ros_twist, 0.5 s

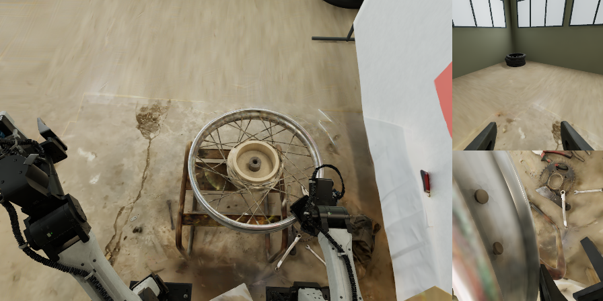R 247 -221 441, 32 6 -94, -73 -62 -29, 29. L 285 443 832, 82 57 -1, 57 -82 -1, 65. Camera -17 7 1316, 49 2 -87, 4 -100 0

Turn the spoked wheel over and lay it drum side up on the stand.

right_twist: {linear: {x: 0.004, y: 0.000, z: 0.007}, angular: {x: 0.00, y: -0.03, z: 0.01}}
right_gripper: {position: 0.050}
left_twist: {linear: {x: 0.000, y: 0.000, z: 0.000}, angular: {x: 0.00, y: 0.00, z: 0.00}}
left_gripper: {position: 0.066}
